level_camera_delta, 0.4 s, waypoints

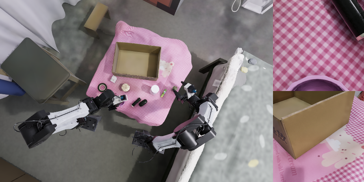R 258 826 156, -62 28 73, 76 2 64, 71. L -104 908 75, 58 80 13, 22 -1 -97, 19. Camera 930, 0 99 16, 100 0 0

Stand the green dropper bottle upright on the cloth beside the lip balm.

R501500500498500498501 L500500502501499500481
